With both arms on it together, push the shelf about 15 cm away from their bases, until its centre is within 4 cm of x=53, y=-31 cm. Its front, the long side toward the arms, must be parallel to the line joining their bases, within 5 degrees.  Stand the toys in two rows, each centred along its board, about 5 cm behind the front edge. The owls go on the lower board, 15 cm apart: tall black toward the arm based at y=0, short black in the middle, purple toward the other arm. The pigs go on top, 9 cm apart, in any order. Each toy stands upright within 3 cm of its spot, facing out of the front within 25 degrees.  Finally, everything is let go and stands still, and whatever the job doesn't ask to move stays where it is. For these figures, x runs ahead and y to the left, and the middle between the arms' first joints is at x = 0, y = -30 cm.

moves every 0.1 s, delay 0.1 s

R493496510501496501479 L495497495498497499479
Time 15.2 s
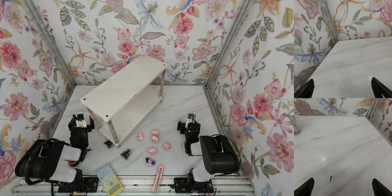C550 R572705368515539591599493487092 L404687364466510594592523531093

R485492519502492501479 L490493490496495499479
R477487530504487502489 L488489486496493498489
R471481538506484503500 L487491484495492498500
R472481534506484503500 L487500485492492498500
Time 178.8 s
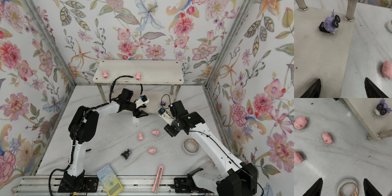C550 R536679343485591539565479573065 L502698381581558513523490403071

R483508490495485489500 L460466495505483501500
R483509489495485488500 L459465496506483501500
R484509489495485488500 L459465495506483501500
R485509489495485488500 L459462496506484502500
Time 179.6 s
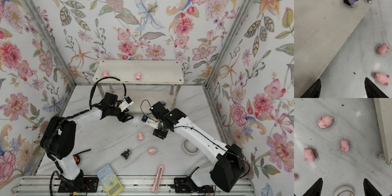C550 R520682340488595529534476591065 L475692373565569532555486418071

R487509488496484487500 L457463494505484503500
R494508490496489489500 L470469498506489502500
R495508489496489489500 L469472496505488502500
R493509488496488488500 L466474494505487502500
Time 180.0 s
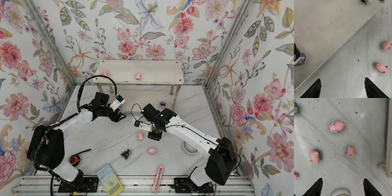C550 R514684338490596526520477595065 L464687370556573539567487427071

R488510486496485487500 L459472491505484502500
R486512485496484487500 L455468490506483502500
R488512485496484487500 L456469490507482502500
R489511486497484487500 L457473489506483502500
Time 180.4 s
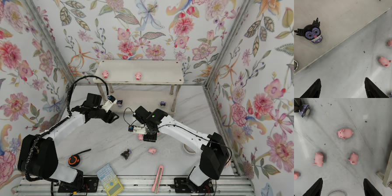C550 R506686335493597522503478597065 L451684366546576545579488440071

R489511485497483486500 L457477487506483502500
R489512485497483486500 L456478487506483503500
R490512485497483486500 L458478487506483503500
R492513485497483486500 L458478486506483503500
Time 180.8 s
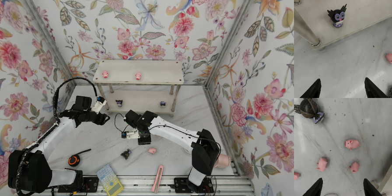C550 R497688331496598520485480597065 L438681361535579551589489456071

R492513485497483485500 L458479485506483503500
R492512485497483485500 L458480483506483504500
R492513484498482485500 L459481482507483504500
R493514483498482485500 L459481481507482505500
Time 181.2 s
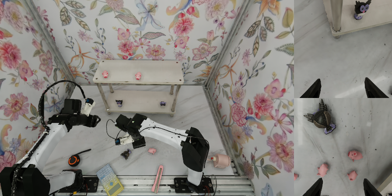C550 R490691328499598518467482593065 L425678355522580555596492473071

R495513484498483485500 L460482482507483505500
R492515483498481484500 L459482482506483505500
R491516483498480484500 L459484482506483505500
R496514484498482485500 L468486485506486505500
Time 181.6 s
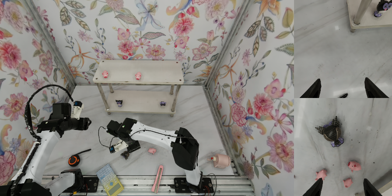C550 R481695324502598518450485585065 L413676348509581558600495492071

R497514484498482485500 L482487492507492504500
R499513485498483485500 L492488499507497503500
R498513486499483485500 L495489503507499503500
R505511489499487486500 L495488504508499503500
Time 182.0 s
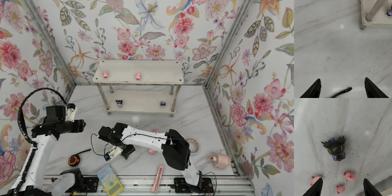C550 R474698319504598518436489576065 L409676345505582557600496498071

R509510490499489486500 L496488505508499503500
R510508492499490487500 L496487506508500503500
R509509492500491488500 L496487506508500503500
R510510491500491488500 L497489507507500502500
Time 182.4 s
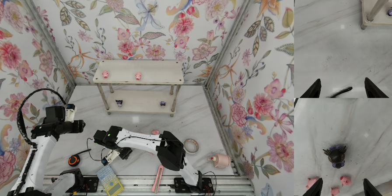C550 R471699317506598518429491570065 L408675345503580560600497499071

R511510492500492487500 L498493506505500502500
R510508493500492488500 L499497504503500501500
R509508493499492488500 L500499502
R512508494499493488500
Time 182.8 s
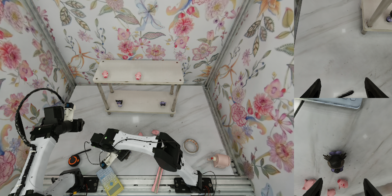C550 R469701316507598519424493565065 L408673346502578563600498499071

R515507495499495489500
R517506496500497489500
R518506496500498489500
R518505496500498489500
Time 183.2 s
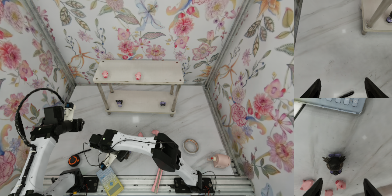C550 R468701315508598519423494563065 L408673347502577563600498499071

R518505497500498490500
R516505497500498491500
R512503498500499493500
R509503498500499495500
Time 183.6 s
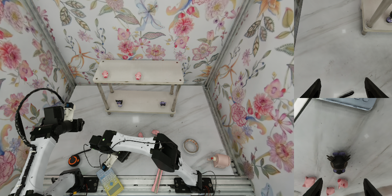C550 R471702315513597519421499562065 L408673347502577563600498499071

R506503499499500497500
R503501500
hold
hold
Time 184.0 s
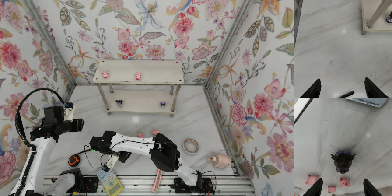C550 R472702314516597519421501561065 L408673347502577563600498499071

hold
R502509502500500500500
R504517505
R503522506501500501500
R498522509502500503500
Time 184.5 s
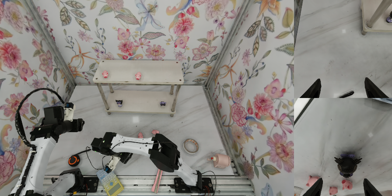C550 R476707314520596518421505561065 L408673347502577563600498499071

R494518511503501505500
R493516512503501506500
R494514511503501505500
R494512510502500504500
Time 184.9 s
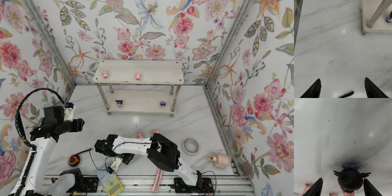C550 R477713315519596519421504561065 L408673347502577563600498499071

R493507509502500504500
R493504508502500504500
R495503506501501503495
R496502505501501502495
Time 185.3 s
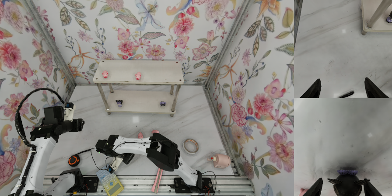C550 R476715316517597519420502560063 L408673347502577563600498499071

R497501505501501502492
R497501505501501502492
R497501505501501502492
R498501503501501501492
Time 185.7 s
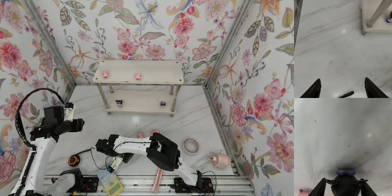C550 R475715317516597520421501561052 L408673347502577563600498499071

R499501501501500500492
R500501500500500500492
R500500500500500500492
R500500499500500500492
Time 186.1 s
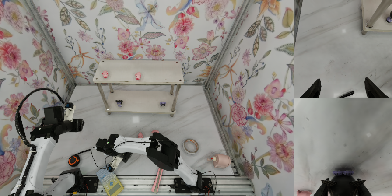C550 R475715317516597520421500561041 L408673346502577563600498499071

R500500499500500500492
R500500499500500500495
R500500499500500500495
R500496499500500500506
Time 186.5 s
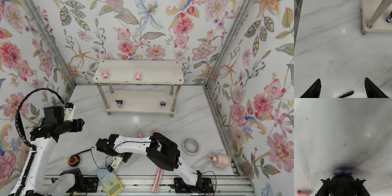C550 R475715317516597520421500561040 L408673346502577563600498499071

R500493499
R500485499
R500478499
R500469499
R499462500
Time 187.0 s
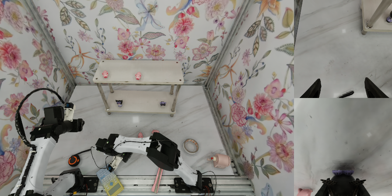C550 R475713317517597520421501561040 L408673346502577563600498499071

R500467499
R502475499
R503481498
R502483499
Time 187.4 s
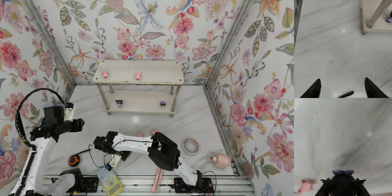C550 R475709317518596520421502561040 L408673346502577563600498499071

R500483499
R499483500
R498484500501500503500
R497486500501500503500
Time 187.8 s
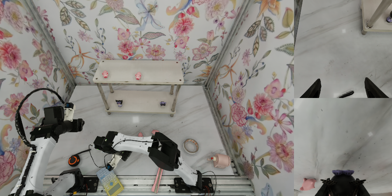C550 R475707317518596520421502561040 L408673346502577563600498499071

R498491500
R499498500
R501502500
R500503500
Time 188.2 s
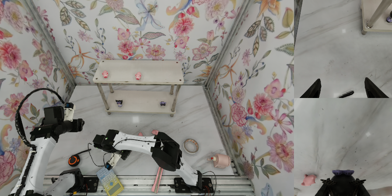C550 R475704317516597521421500561040 L408673346502577563600498499071

R500503500
R500503500
R500503500
R500503500
R500502500
R500502500
R500502500
R500502500
R500502500
R500502500
R500502500
R500502500
R500502500
R494502504496503507500
R488501507493506514500
R483500510489508520500
R479494512488509524500
R474488511488508528500
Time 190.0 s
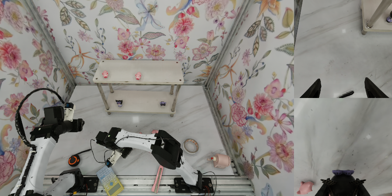C550 R474707321507599513426497567040 L408673346502577563600498499071

R470486508488508529500
R469487507488507528500
R467488508488507528500
R468488509488507527500
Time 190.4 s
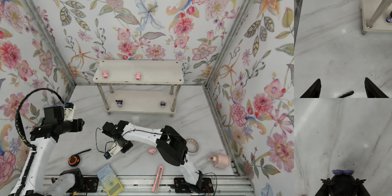C550 R469707325487599503434490574040 L408673346502577563600498499071

R469486509489507526500
R469483509490506525500
R469482508491506525500
R470482508491505524500
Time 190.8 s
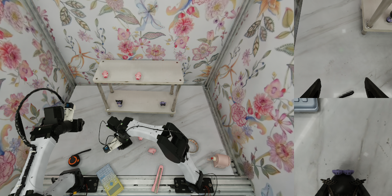C550 R464708328471596495442487580040 L408673346502577563600498499071

R472482509491505523500
R472481510491504522500
R473482510492504521500
R475485509492503520500
